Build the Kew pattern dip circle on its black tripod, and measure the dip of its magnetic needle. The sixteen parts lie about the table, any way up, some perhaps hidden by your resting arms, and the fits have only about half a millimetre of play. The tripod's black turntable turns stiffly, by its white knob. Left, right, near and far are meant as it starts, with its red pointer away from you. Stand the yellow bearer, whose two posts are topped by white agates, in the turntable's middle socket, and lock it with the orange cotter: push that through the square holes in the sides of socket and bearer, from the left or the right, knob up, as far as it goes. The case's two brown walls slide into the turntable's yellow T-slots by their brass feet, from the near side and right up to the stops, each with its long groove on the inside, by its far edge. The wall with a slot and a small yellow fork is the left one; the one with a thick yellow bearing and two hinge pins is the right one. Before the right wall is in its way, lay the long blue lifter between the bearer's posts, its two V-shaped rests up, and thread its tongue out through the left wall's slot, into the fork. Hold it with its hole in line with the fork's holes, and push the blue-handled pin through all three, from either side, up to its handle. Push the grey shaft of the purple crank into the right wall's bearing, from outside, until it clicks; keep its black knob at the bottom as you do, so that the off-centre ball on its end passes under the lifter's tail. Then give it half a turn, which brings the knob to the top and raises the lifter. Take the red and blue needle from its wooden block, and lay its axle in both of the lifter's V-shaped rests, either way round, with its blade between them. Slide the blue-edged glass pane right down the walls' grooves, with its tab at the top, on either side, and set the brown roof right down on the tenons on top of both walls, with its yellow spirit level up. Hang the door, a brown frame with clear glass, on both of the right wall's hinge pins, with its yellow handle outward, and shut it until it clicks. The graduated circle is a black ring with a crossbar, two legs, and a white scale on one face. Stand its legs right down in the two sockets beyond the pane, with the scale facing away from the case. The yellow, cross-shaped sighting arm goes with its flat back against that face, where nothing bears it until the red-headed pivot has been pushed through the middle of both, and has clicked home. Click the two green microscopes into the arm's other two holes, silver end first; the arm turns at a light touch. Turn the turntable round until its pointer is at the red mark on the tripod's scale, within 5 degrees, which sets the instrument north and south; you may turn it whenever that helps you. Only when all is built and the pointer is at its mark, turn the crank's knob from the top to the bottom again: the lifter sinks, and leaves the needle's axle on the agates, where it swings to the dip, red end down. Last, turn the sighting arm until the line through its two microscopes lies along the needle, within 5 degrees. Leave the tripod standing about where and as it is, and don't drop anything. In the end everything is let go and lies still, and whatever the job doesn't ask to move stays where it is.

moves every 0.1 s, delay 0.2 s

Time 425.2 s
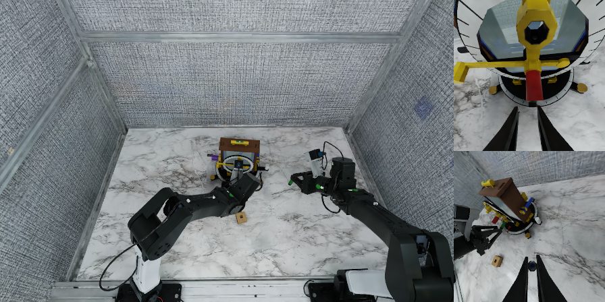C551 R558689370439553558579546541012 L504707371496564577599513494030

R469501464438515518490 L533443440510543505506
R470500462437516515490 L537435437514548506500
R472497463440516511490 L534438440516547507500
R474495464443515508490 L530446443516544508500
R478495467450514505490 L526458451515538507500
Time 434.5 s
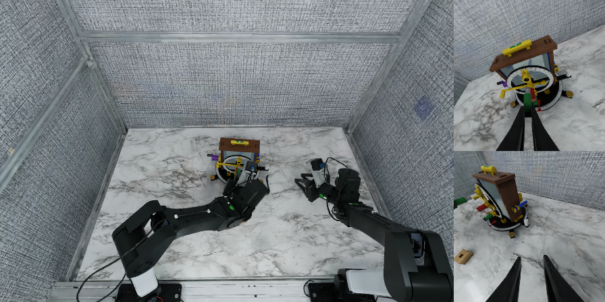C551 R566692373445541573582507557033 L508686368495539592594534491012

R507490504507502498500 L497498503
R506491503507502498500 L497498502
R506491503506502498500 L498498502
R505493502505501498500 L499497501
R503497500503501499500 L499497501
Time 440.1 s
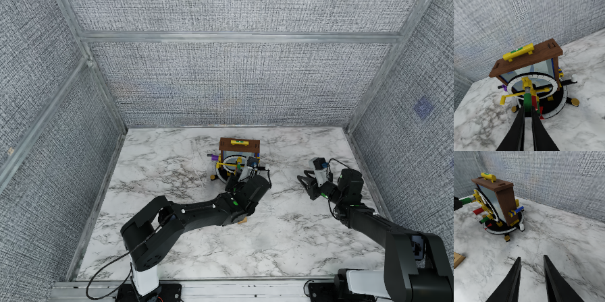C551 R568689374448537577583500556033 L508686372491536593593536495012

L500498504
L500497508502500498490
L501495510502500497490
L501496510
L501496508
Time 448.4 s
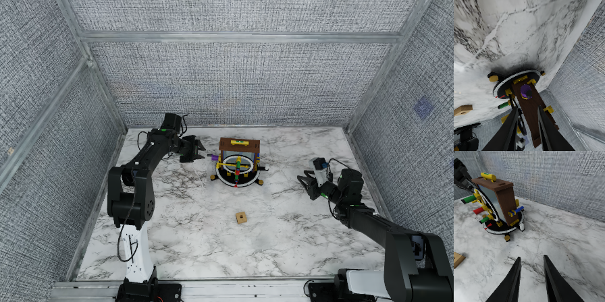C551 R568689374448537577583500556033 L476689399561573530506458591031

L512511506501505499500
L511511505501504500500
L506512501500503501500
L504514497498502502500
L503511497
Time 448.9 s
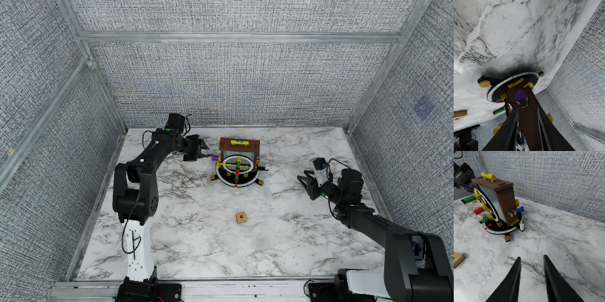C551 R568689374448537577583500556033 L479693401562573529507458590031

L502510497
L502508498
L501507498
L501506498
L501506498
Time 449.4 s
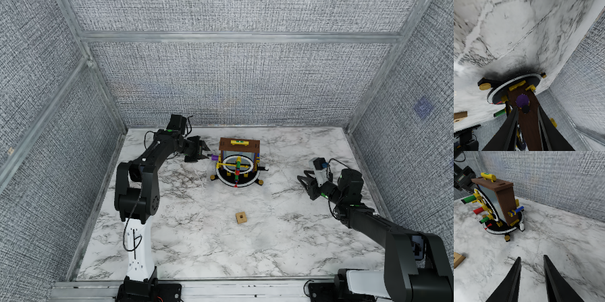C551 R568689374448537577583500556033 L480695401562573527508459591031

L501506498500501501480
L501506498500501501480
L501506498500501501488
L500506498
L500506498
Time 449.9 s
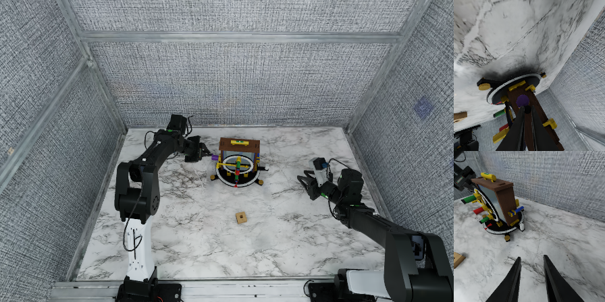C551 R568689374448537577583500556033 L480695401562573528508459591012

L499506498
L497504494499499502500
L496501490
L496500488
L496499485
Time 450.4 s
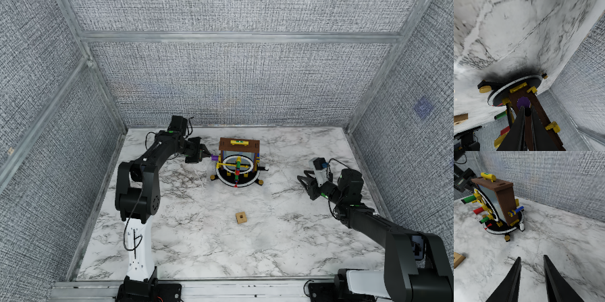C551 R568689374448537577583500556033 L480697402562573528509457590011

L496501485
L496502484497499502500
L496505483496499502500
L495507482495499502500
L496518482492499502500
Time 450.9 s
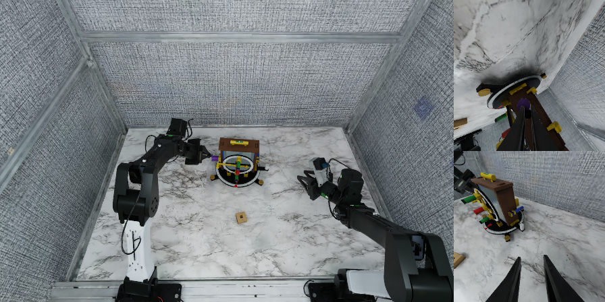C551 R568689374448537577583500556033 L480697401563571531509454588011

L496529481489499503500
L496531482488499503500
L496532481487499503500
L496526488489499503500
L498521495491499502500
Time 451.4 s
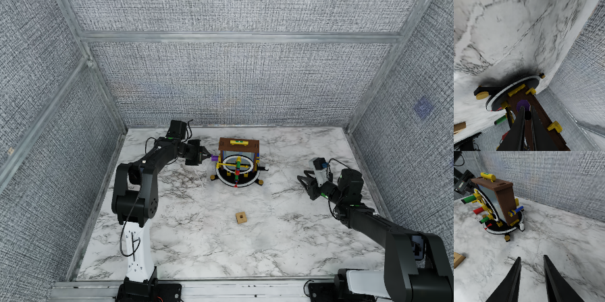C551 R568689374448537577583500556033 L480698401563570534509450586011

L498522496491499503500
L498523496491499503500
L497525492489499503500
L497526489487499503500
L498523490489499502500
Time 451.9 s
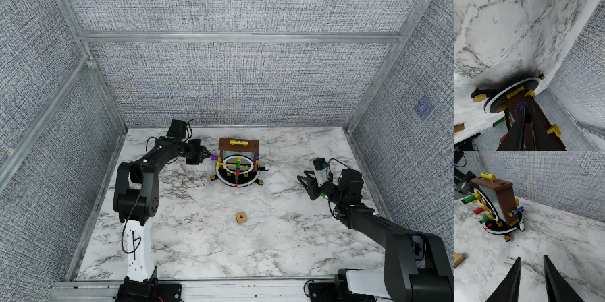C551 R568689374448537577583500556033 L480699403563570534509451587011

L499521492491500501500
L499520492491500501500
L498520492491499502500
L498519491491499502500
L498517491492499502500
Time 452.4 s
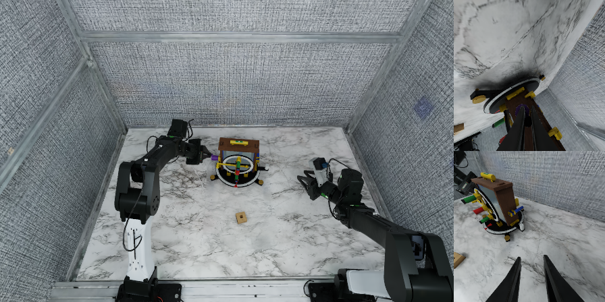C551 R568689374448537577583500556033 L481700403563570532509452587011

L498512491493499502500
L498510491493499502500
L498509492494499501500
L498508492494500501500
L499508492494500501500
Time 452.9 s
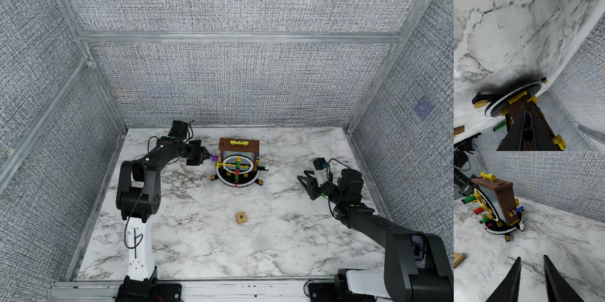C551 R568689374448537577583500556033 L481702403563571531509454588011

L499507493495500501500
L499505495497500501500
L500501498
hold
L501498502
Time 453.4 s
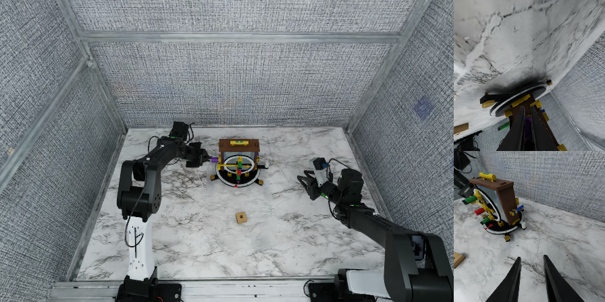C551 R568689374448537577583500556033 L480704401562574527509459591011

L501498502
L501497502
L501497502
L501497502
L501498502
L501498502
L501498501
L501498501
L501498501
L500498501
L500498501
hold
L500498501
R494501507497498498500 L498513489495501501529
R487503514494497496500 L496527477489501503529
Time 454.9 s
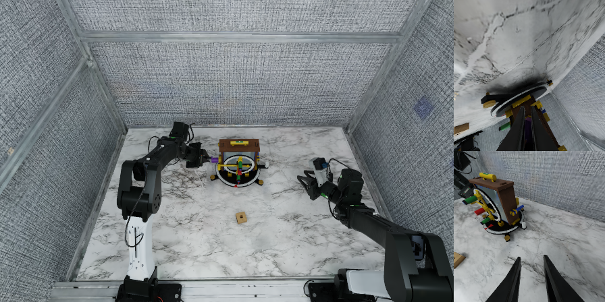C551 R568689374448537577583500556033 L480705401561574527509459591011

R480508523491496493500 L492506485493501501516
R475514527488495491500 L488477502501500498500
R471520529487494490507 L484470505503500498500
R469521531486493489507 L482467502502500497500
R470520529488493489500 L478468491493502494508
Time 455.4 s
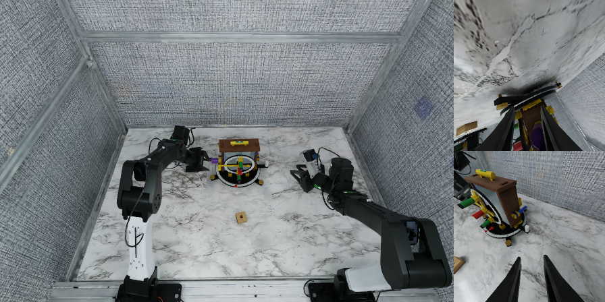C551 R560690381445544571580501560034 L480708397561577521512465593040

R473518525490494489500 L477466482486504490508
R479518518491495490500 L482454492485505484505
R482517514492495491500 L486456499483505481500
R485516511493496493500 L495469502483504481500
R486514509494496494500 L502477499483503481500
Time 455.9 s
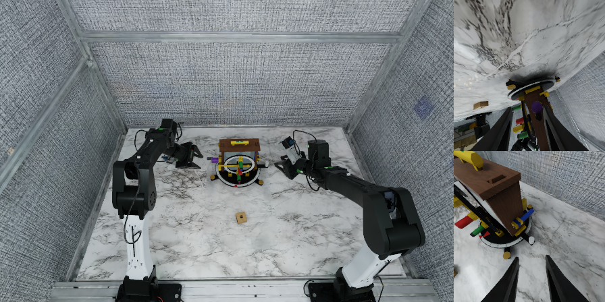C551 R548694393445557560574500567039 L471698395567574511513475596047

R491514506495498495500 L515484493484503483500
R496514506497499496500 L524486494486504484500
R499512504498499496500 L523490498490502487500
R500509503498499497500 L521493502492500489500
R499506503 L513492506497499492500
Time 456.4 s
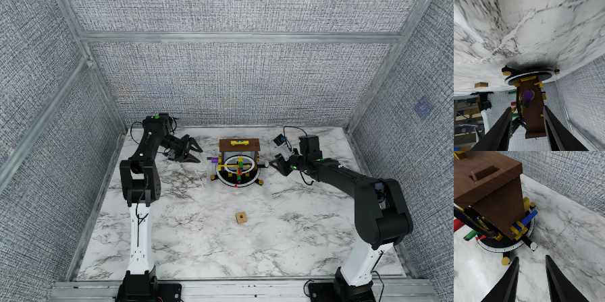C551 R545697396446563556572501569039 L474695399579561495514489598048

R499504503 L506490512502498494500
R499504503 L501488511503497496500
R499505503 L500489508502497496500
R499504502 L500489507502497496500
R499504500 L499489506502497497500
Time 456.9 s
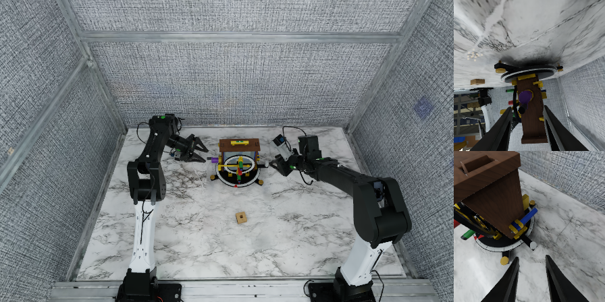C551 R545698396446564555572501570039 L477695400581558493516489598048

L499490505501497497500
L499488505501497497500
L499487504501498497500
L500488503502499498500
L500490503
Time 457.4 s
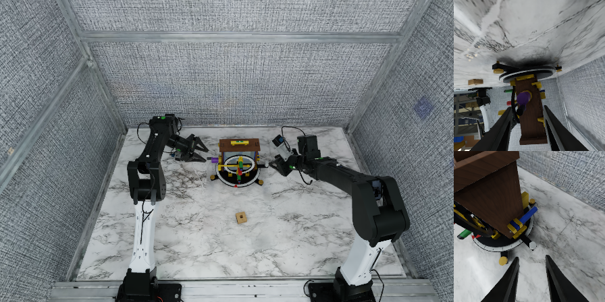C551 R545699396447565554571500570039 L478695400582557494514490598048

L500494501
L499496500
L499498499
hold
hold
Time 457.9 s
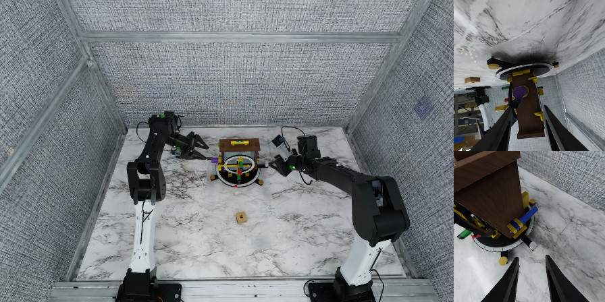C551 R545699396447565554571500570039 L478693401583556496513487598048

hold
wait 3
R497502507502501501500
R493505512503501501500
R491512516503501501500
R490515517503501502500
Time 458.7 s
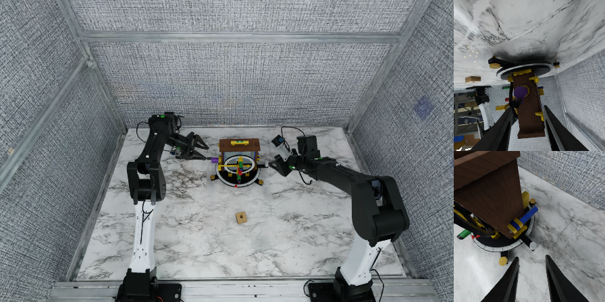C551 R544700396447565554571500570039 L478693401583555495513488598048

R492515516503502502500
R494514515503502502500
R495511511502501501500
R496510507501500501500
R498505505
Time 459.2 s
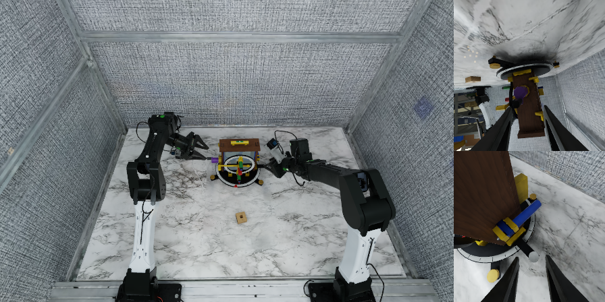C551 R541709400447566554571500570039 L478693401583555496513488598048

R499501504
R498498504
R498497504
R498497504
R499498504
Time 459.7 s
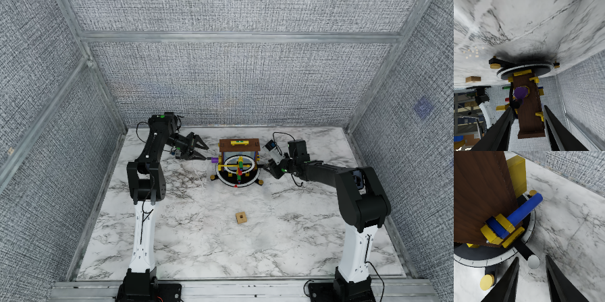C551 R540712401447566553571500571039 L478693401583555495513488598048

R499498504502501501469
R499498503502501501469
R500499502501501501483
R499499501501501501494
R499499501501501501494
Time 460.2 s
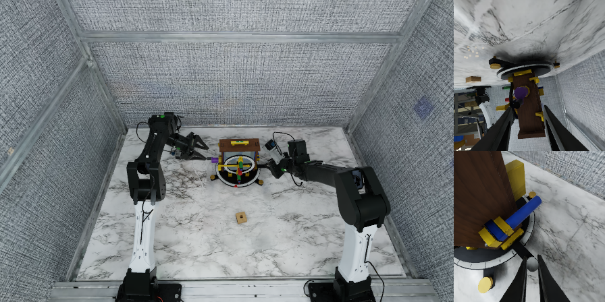C551 R540711402447565554571500570015 L478693401583555495513488598048

R499499501501501501494
R499498497
R499496492501502501490
R500497490501504500490
R500497488500505500490
R500497487499504499490
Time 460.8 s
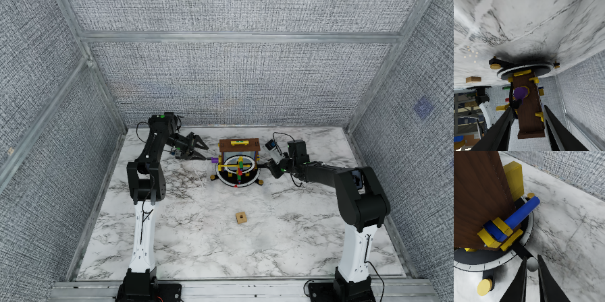C551 R540711402447564556573500569016 L478693401583556495513488598048

R500497486498503499490
R500497485498503499490
R500497484498503499490
R501498484498503499490
R501498486498503499490
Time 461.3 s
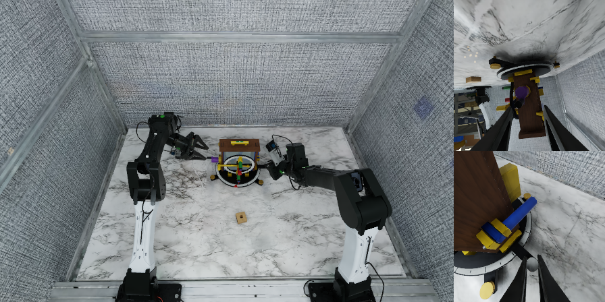C551 R540711401452563561578499563016 L478693401583556495513488598048

R500499490
R499500493
R499500493
R499500492498501499490
R499499491
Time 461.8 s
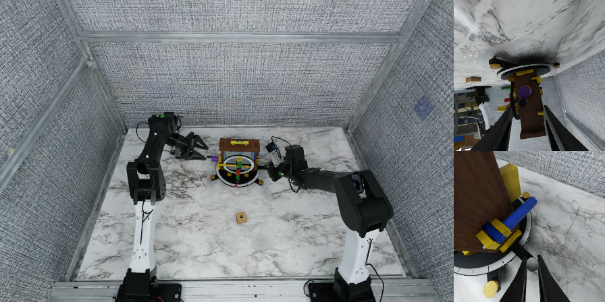C551 R540711400454563563580499559016 L478693401583556495513488598048

R499500491
R499500490
R499500490
R499500490
R499500490
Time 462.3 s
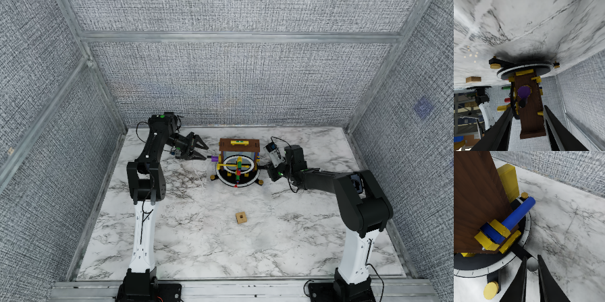C551 R540711400456563564582499558016 L478693401583556495513488598048

R499500490
R499500492
R499500494
R499500495
R499500496
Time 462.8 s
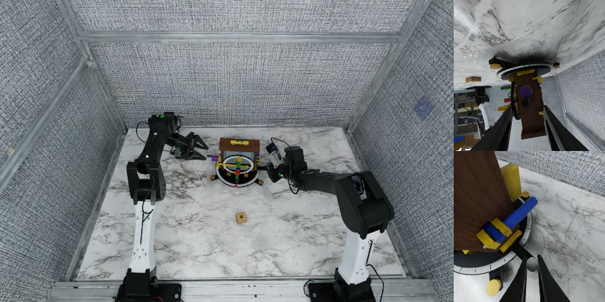C551 R540711399456563564582499558016 L478693401583556495513488598048

R500500497
R500500498
hold
hold
hold
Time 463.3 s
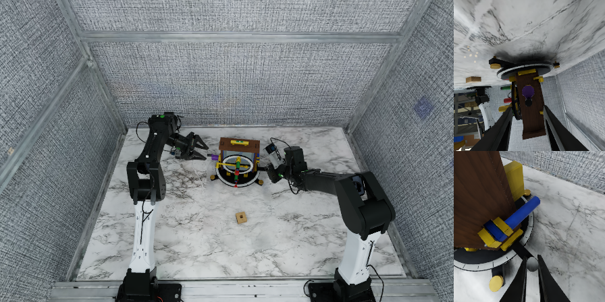C551 R540711397456564562581500558016 L478693401583556495513488598048

hold
R502497504502501500490 L505500500501500499500
R504494507503502500490 L509499500502500499500
R504494507503502500490 L513502500
R504494507503502500490 L515503503503500499500
R504494507503502500490 L518506503
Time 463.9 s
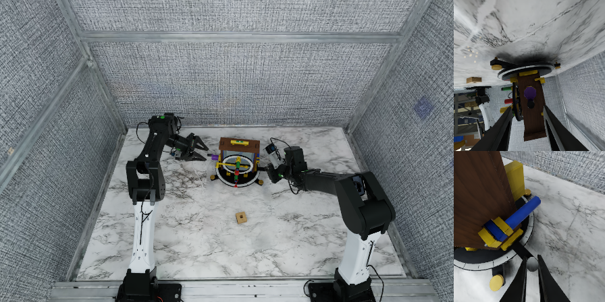C551 R540711397456565562581500558016 L478694400583556496513488598048

R504494507503502500490 L519508503
R503494506503502500490 L517509503
R503495506503502500490 L515509504
R502497503501501500490 L512507504
R500499500500500500490 L509507504500500500500
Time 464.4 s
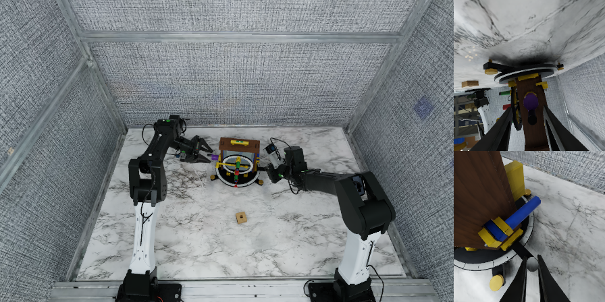C551 R540711397456565562581500558016 L483697400583556496514487598048

L508504504
L506502503
L506503503
L506504503
L506505503
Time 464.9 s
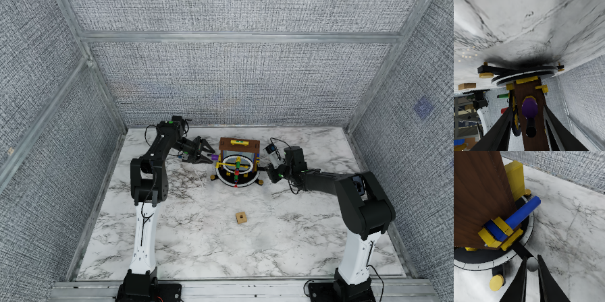C551 R540711397456565562581500558016 L484698401583556496514486598048

L506505503
L506505503
L506505503
L505505502
L504505502
L503506502
L501507501
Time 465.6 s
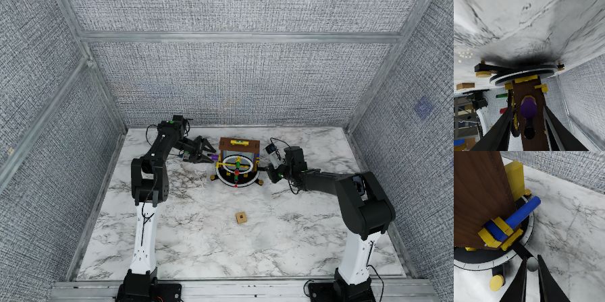C551 R540711397456565562581500558016 L485698401583556496514485598048

L500508500
L499509499
L499507499
L500504499
hold
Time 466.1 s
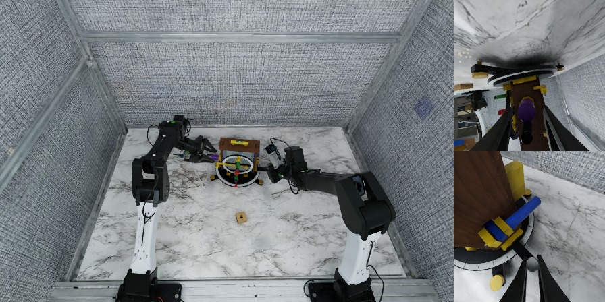C551 R540711397456565562581500558016 L486699402583556496514486598048

hold
hold
R500500500500500500514 L500499499500500500467
L500499499500500500467
R500500500500500500496 L500499499500500500482
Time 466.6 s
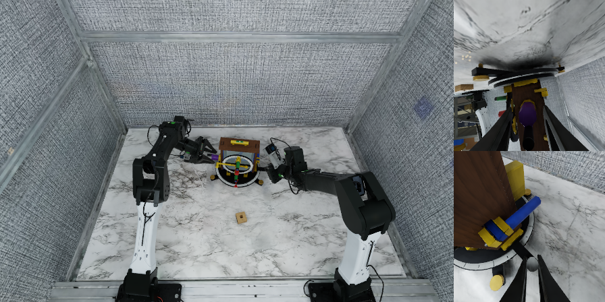C551 R540711397456565562581500558016 L486700401583556496514486598040

R500503501500500500488 L500499499500500500494
R500507501499500500493 L500499499500500499494
R500507501 L499499499500500500494
R500507501 L500499499500500500504
R499507500
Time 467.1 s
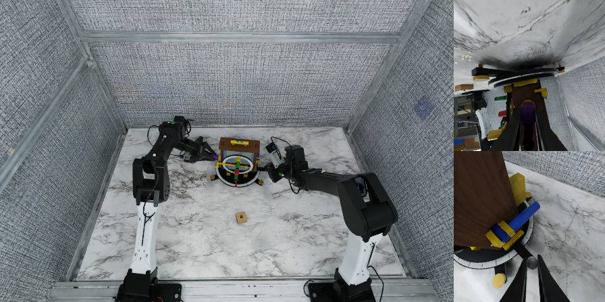C551 R540709397456564563581499558015 L486700401583555496514486598022

R499507500 L502497505508500498500
R499507500 L504495510515500497500
R500506500 L504494511523500497500
R500506500 L504493513528500497500
R500506500 L499492514531499497500
R500506498 L494491517533498497500
R501506497 L494490516533498497500
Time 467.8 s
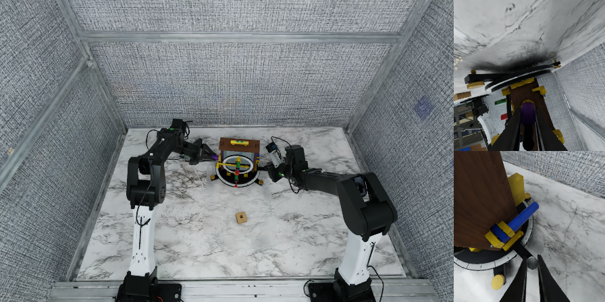C551 R540709398455563563581499558015 L486700401585552507512467594022

R501506497 L496489515534499497500
R500506497 L498488514534499497500
R500506497 L498487513535500497500
R500506497 L498487512535499497500
R501506497 L498486511535499497500
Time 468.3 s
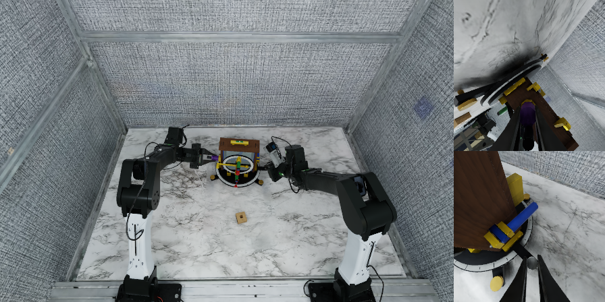C551 R540709398455563563581499558015 L486700400587544522510440579022

R501506497 L498494510533499497500
R500506496 L498502509531499498500
R500506496 L498501508532499498500
R501506496 L498501507532499498500
R501506496 L498500507532499497500
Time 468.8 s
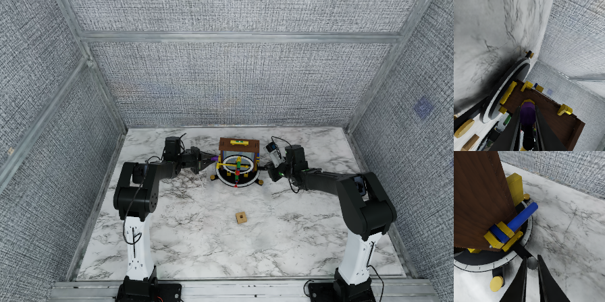C551 R540709398455563563581499558015 L486700400589530535507416554022

R501506496 L499500505532499497500
R501506496 L498501504531499497500
R500506496 L498502504530499497500
R500506496 L498498507529498498500
R501506496 L499493511529498498500
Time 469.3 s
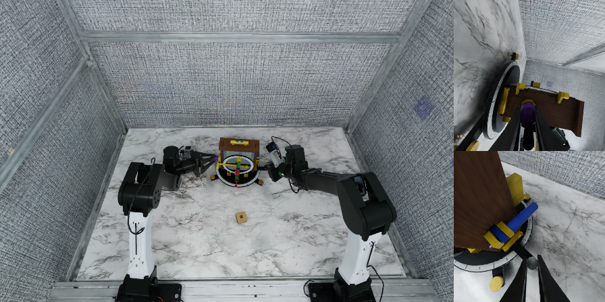C551 R540709398455563563581499558015 L486701400590512542503403522022

R501506497 L498495510524498498500
R501506496 L497496510521497498500
R501506496 L498497507516497499500
R501506497 L499498505512497499500
R501506497 L499498505509497500500
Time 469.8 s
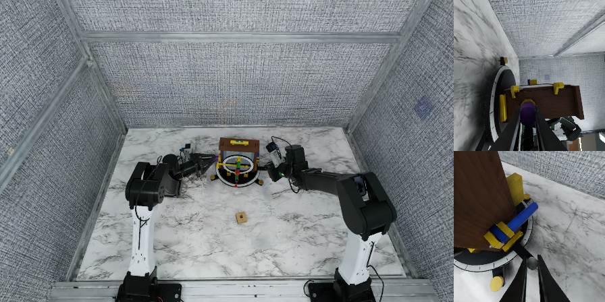C551 R540709398455563563581499558015 L486701400591498542500400496022

R501506497 L499498505507497500500
R501506497 L499499505506497500540
R501506497 L499499505506498500540
R501505496 L499499505506498500525
R501505496 L500497504506498500500
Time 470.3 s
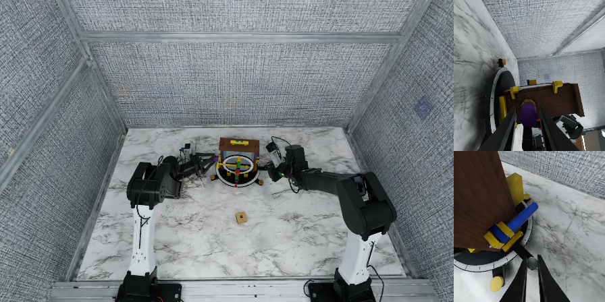C551 R540709398455563563581499558015 L486702400590497543500400492048

R501506496 L500495504507499500500
R501506496 L500492504507499500500
R501505496 L497497500497500501500
R501505496 L495506495487500503500
R501505497 L492513492474501504500
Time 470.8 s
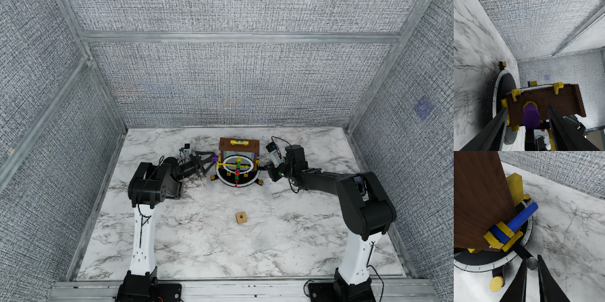C551 R540709398455563563581499558015 L486702401589495545500401489061

R501505497 L489513490466501505500
R501505497 L488500497462500505500
R501505497 L486493501459497506500
R501505497 L489495496453498506500
R501505497 L492497489450499506500
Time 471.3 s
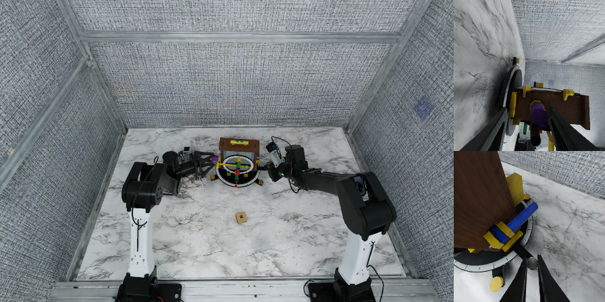C551 R540709398455563563581499558015 L484704400589512545505402518061

R501505497 L493511480444500506500
R501505497 L492523473440500506500
R501505497 L492521471440500506500
R501505497 L492516471442499506500
R501504497 L497516470447500505500
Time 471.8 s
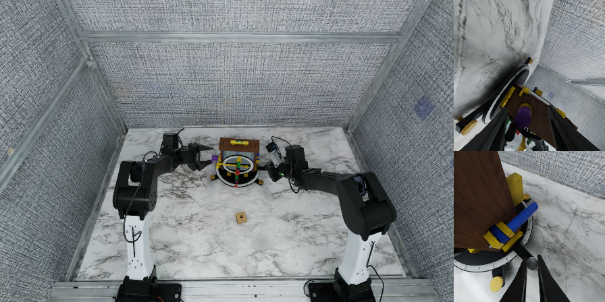C551 R540709398455563563581499558015 L483700403586539533511423562061

R501504497 L503514468451501505500
R501504497 L503510469457501503500
R501504497 L501507472461500502500
R501504497 L501505472466499501500
R501504497 L500503474470499501500
